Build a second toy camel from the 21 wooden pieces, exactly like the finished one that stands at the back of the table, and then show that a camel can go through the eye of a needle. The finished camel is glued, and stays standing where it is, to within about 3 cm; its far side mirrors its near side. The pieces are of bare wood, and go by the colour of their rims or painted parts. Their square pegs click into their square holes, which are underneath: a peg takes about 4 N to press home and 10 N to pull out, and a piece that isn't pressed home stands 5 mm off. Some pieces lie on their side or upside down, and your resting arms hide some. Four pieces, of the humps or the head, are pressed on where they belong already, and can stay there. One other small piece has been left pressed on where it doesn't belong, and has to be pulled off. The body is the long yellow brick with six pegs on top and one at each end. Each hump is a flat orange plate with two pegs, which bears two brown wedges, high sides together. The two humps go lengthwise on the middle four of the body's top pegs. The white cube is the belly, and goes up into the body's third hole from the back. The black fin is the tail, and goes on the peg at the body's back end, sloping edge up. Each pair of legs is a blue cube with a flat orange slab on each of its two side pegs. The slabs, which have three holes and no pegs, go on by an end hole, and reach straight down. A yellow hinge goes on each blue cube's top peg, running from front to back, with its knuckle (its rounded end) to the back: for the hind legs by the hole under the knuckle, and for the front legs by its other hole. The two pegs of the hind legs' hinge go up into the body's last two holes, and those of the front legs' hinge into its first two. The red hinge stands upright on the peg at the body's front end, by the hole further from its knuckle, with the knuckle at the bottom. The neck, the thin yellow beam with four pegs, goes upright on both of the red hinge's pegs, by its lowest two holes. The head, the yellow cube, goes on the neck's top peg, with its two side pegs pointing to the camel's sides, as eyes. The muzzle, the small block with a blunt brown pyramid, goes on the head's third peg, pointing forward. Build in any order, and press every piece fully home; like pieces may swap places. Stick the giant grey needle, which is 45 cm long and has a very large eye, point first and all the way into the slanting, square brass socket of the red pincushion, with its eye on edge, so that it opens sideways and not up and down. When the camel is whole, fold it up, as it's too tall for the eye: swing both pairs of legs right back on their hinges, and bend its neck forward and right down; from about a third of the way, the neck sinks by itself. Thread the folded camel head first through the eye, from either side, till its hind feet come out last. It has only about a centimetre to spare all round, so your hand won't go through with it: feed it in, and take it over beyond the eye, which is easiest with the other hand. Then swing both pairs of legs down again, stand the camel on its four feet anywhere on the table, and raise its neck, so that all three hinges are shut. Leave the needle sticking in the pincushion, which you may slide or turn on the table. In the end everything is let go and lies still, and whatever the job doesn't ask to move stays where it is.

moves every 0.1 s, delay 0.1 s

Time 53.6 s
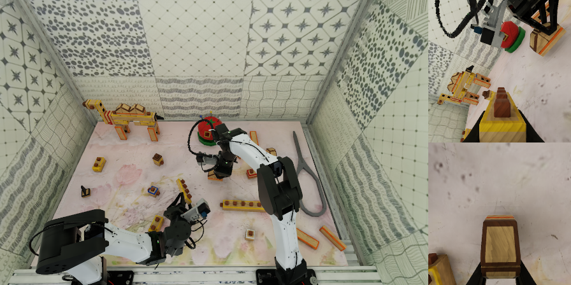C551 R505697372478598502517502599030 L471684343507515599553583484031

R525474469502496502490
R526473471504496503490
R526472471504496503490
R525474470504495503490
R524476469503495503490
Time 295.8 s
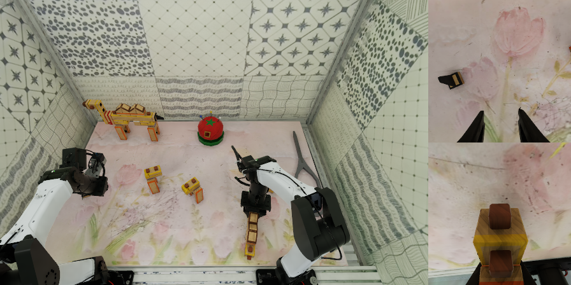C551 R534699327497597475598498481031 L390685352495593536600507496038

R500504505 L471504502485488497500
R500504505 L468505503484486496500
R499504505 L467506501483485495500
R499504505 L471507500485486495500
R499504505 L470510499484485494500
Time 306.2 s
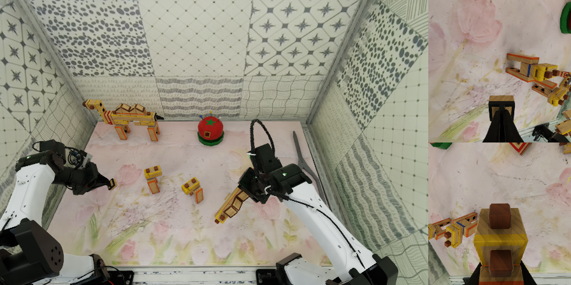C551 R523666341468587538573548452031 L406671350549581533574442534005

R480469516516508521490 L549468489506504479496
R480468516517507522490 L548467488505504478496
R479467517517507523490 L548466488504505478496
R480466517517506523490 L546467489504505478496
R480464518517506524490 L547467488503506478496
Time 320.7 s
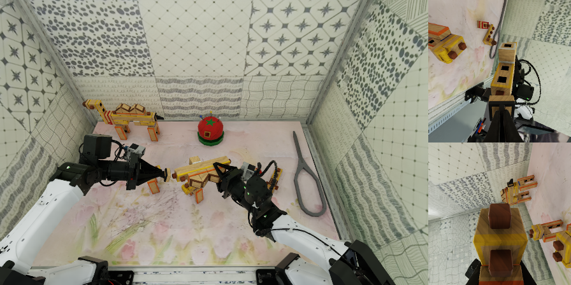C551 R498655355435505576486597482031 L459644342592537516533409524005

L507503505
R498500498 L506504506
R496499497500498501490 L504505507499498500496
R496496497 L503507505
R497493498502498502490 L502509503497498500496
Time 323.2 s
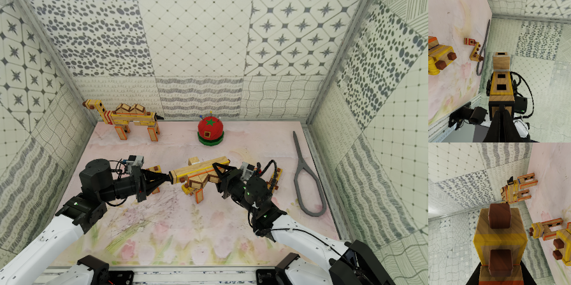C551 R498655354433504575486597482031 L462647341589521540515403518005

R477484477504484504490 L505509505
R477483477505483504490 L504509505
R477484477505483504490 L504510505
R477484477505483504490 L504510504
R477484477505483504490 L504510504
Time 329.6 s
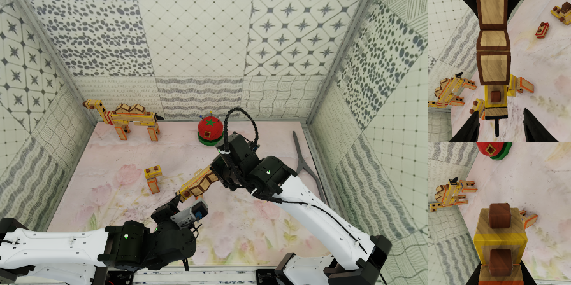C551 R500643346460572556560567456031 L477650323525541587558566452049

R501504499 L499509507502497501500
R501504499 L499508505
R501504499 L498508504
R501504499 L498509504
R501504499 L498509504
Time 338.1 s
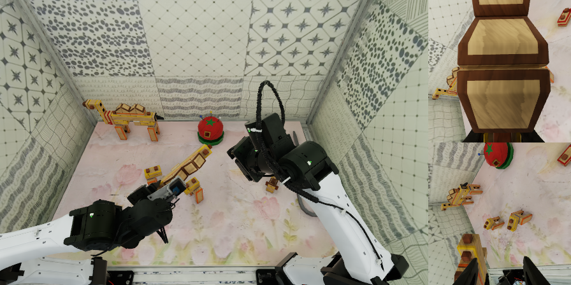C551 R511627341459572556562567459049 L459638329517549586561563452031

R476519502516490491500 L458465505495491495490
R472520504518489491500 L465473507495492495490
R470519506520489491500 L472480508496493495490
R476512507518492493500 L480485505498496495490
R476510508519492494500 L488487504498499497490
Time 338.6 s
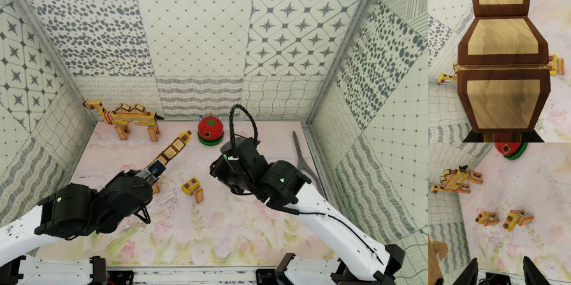C551 R499639339457569558574564480049 L448632333508556583567558454031

R474510508520492494500 L493488503498501498490
R476512506518492494500 L495487504
R473514505518492494500 L498489507498502499490
R471514506519492494500 L499493509496503501490
R472516505518492493500 L500492509496503501490
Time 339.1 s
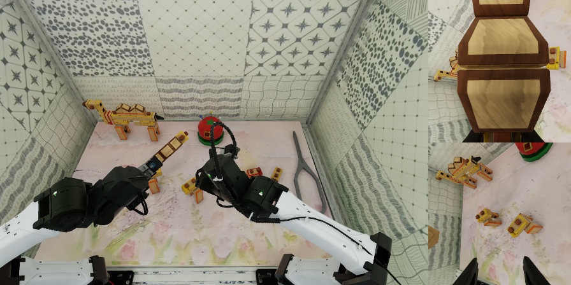C551 R488646340452560565579562500049 L446633335507562578564557449031

R470519506518492493500 L500494510495505501490
R468519506518492493500 L499495511493506501490
R469518505518492494500 L499495512493506501490
R467518504518492494500 L500496514491508500490
R467518504519493494500 L501497514490510500490
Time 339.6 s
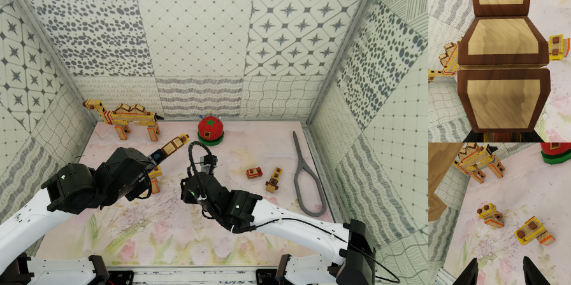C551 R476657339449553568582554520049 L444637341505573568559553439031

R467517504519493494500 L500497515489511499490
R466519504519493494500 L502499515489513497490
R466519504519493495500 L503501516489515495490
R465518503519493495500 L503501516490515494490
R465519501519493496500 L505501518491517492490
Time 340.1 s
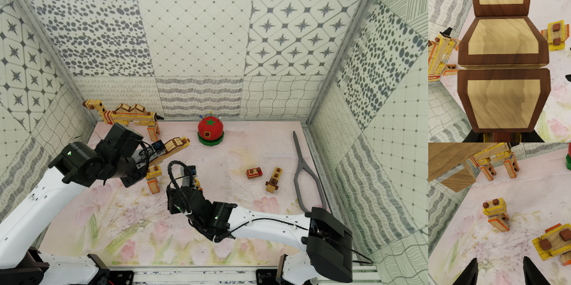C551 R462668340444544571582543538049 L440643349508585552553540425031

R464518501519494496500 L506501519492518489490
R469516501517495497500 L507500518493517488490
R468516501517495497500 L508501520494518485490
R468516501518495497500 L510502522494520482490
R475510501514496497500 L511497516496517484490
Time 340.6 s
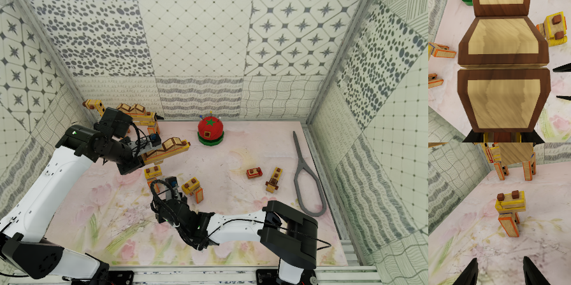C551 R449679339440535572580531552049 L437651358522591534545521413031

R476508500513497498500 L512495515497516483490
R474501501513497500500 L514494514498515481490
R478497502511498501500 L514491508499513483490
R480502500510498499500 L511494509499510484490
R483502500509499499500 L512494509500510484490
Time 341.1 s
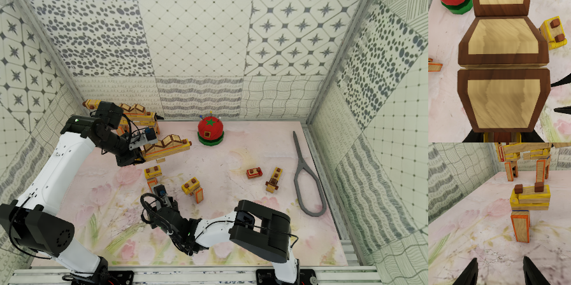C551 R441685339437529572578523558049 L436656365537590523539508408031

R484500500508499499500 L513491507501509485490
R489499500506499499500 L512493505501507487490
R494496501505500499500 L513493503502506489490
R495494501504501500500 L514493501502505490490
R496496501503501500500 L512497500501504491490
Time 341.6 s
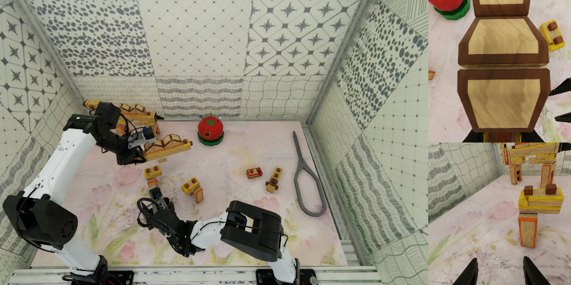C551 R438685339436525573577520561049 L436659368545587520535503406031

R496497501 L511499500499504492490
R496498500 L510500500499503493490
R496499500 L510500499499503493490
R496499500 L510499498499503494490
R496499500 L509496498500502494490
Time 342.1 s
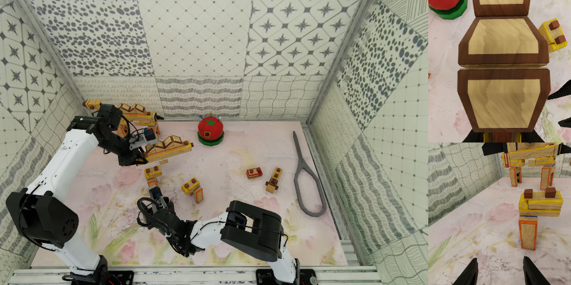C551 R438685339436524573577521560049 L436662368546587517534500406031

R496499500 L510493499500502494490
R497499500 L509492498501502494490
R497500500 L509492498501502493490
R497501500 L509491498501502494490
R498502499 L510491497500502494490
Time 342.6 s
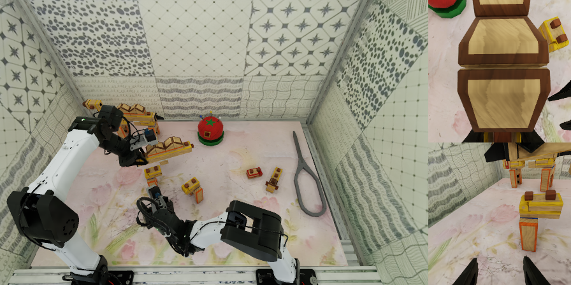C551 R438684339436523574577520560049 L436663368546587517534500406031

R498502499 L510490498501502493490
R498502499 L509490498501502493490
R498502499 L509490498501502494490
R498502499 L510490497501503494490
R498502500 L510490497501503494490
L509490497500502494490
L509490497500502494490
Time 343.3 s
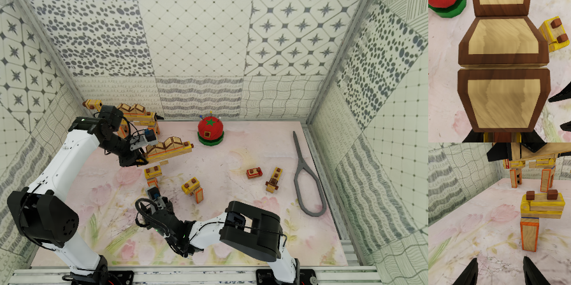C551 R437684339437523574577519560049 L436663368546587517535500406031

L510490497500503494490
L510490497501502493490
L510490497501502494490
L509489497501502494490
L509489497501503493490
L510489497501503493490
L510489497501502494490
L510489497501502494490
L510489497501502494490
L510489497501503494490
L510489497501503494490
L510489497501502494490
L508497498500502494490
R500500500 L507506499499501495490
L507509498500502495490
R500499500 L507508498501502494490
R500499500500500501500 L507504500502502494490
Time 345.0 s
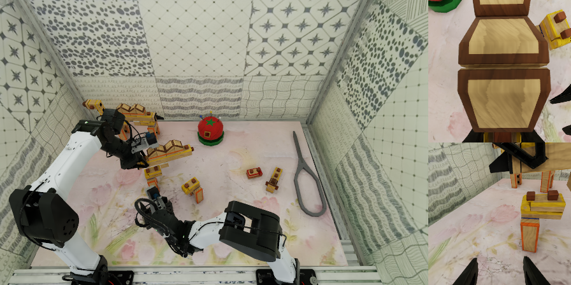C551 R437684339437523574577519560049 L436669367545588514535497406031

L508500501504502494490
L508497501504502493490
L509496500504502493490
L509491499504502493490
L509490499505502493490
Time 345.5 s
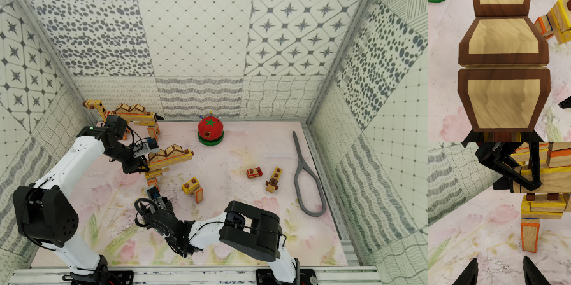C551 R437684339437523574577519560049 L436675367545588514535496406031

L509490499505502493490
L509489498504503493490
L506491496503502494490
L504493496503502495490
L504493495502502495490
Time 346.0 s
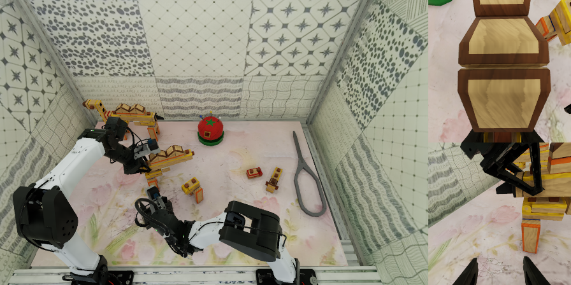C551 R437684339436522574577519561049 L436676368547587516535498406031

L505493495501502496490
L505493496501502496490
L505493496501502496490
L505493495501502496490
L505493495501502496490
L505493495501502496490
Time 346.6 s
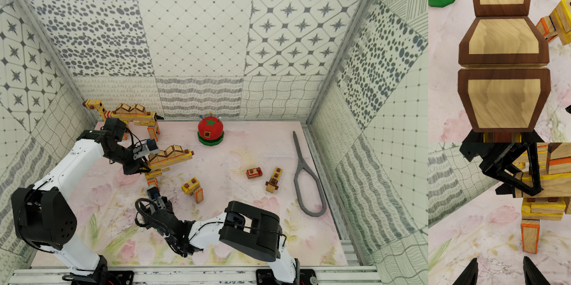C551 R437684339436522574577519561049 L436676368548586517535499406031

L505493495500502496490
L505493495500502497490
L505493495500502497490
L505493495500502497490
L505493495500502497490
L505493495500502497490
L505493495500502497490
L505494495500502497490
L505494496500501497490
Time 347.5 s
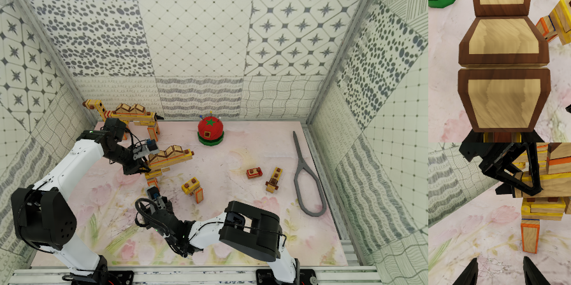C551 R437684339437522574577519561049 L436676368548586517534499406031

L505494496500501497490
L504494496500501497490
L505494496500501497490
L505494496500501497490
L505494496500501497490
L505494496500501497490
L505494496500501497490
L504494496500501497490
L503494498
L502495499
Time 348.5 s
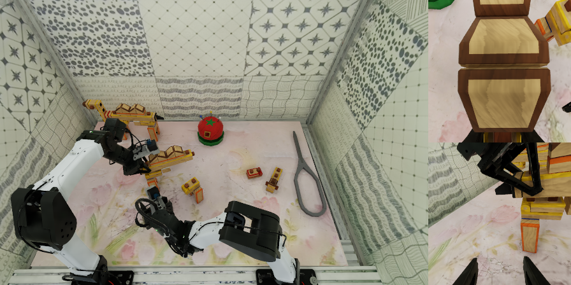C551 R437684339437522574577519560049 L437676367550585515533498406031

L502495500
L501495500
L501495500
L498496501502500501490
L495498502503499503490
L495498502503499503490
L495498502503499503490
L496498504503499503490
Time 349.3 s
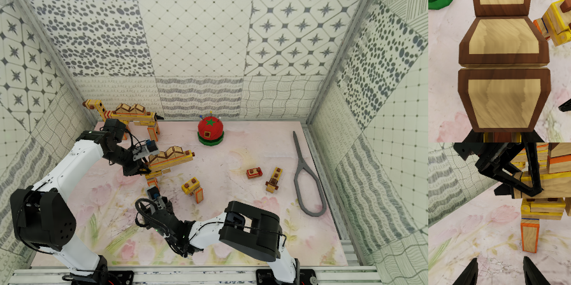C551 R437684339437522574577519560049 L437676366550585515533497406031

L496499504503499503490
L496499504502499503490
L497499504502499502490
L498498504502499502490
L498498504
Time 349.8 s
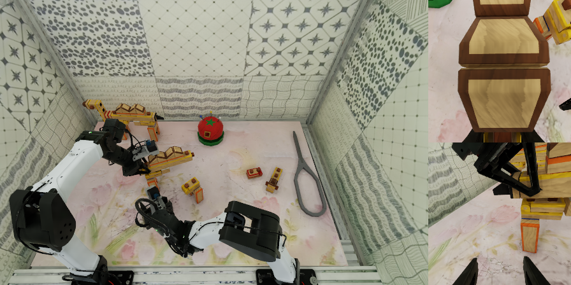C551 R437684339437522574577519560049 L436676366549586516534498406031

L498498504
L498498504
L498498504
L498498504
L499498504
L500497503
L500497503
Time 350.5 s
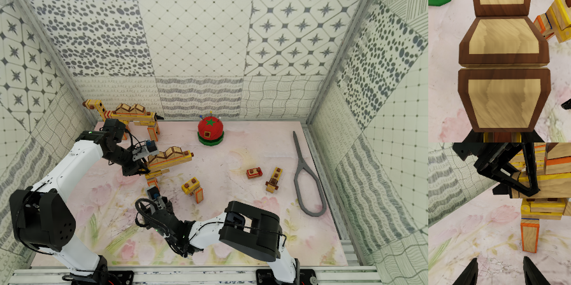C551 R437684339437522574577519560049 L435676367547587516534499406031

L500497503
L500497503
L500497502
L500497502
L500497503
L500497503
L500497502
L500497502
L500497502
L500497503
L500498503
L500497502
L500497502
L500498502
L500497502
L500498502
L500498502
L500498502
L500498502
L500498502
L501498502
L500498501
L499499501
L499499500
L499500500
hold
L499502500
L499503500
L499503499
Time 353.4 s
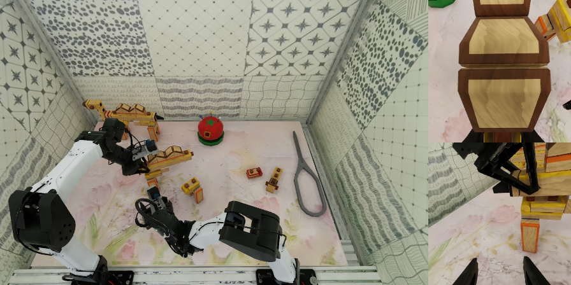C551 R437684339437522574577519560049 L435675367547586518534501406031

L499504499
L499505499
L499505498
L499506498
L499506497
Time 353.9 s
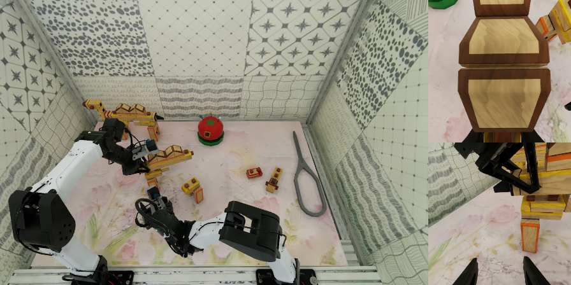C551 R437684339437522574577519561049 L435675368547586519534501406031

L499507497
L499507497
L499507497
L499507497
L499507497
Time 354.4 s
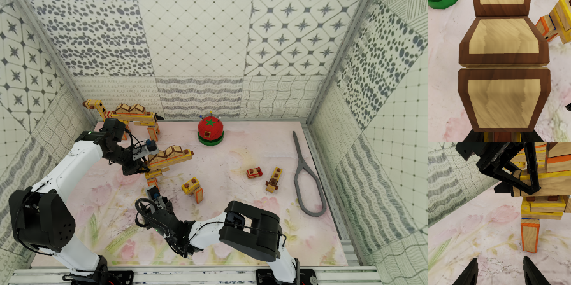C551 R437684339437522574577519561049 L435676368547586519534502406031

L499507497
L499507497
L499507497
L499508497
L499508497
L499508497
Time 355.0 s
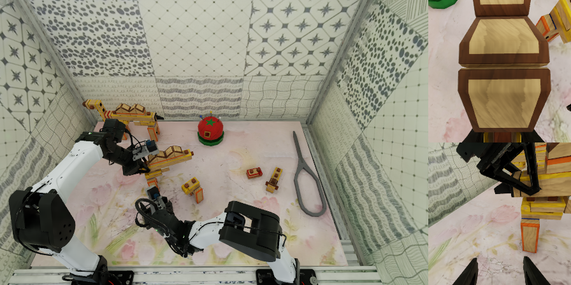C551 R437684339437522574577519561049 L435676368547586519534502406031

L499509497
L499509497
L495518492494500503490
L492526488491499505490
L489532485488499507490
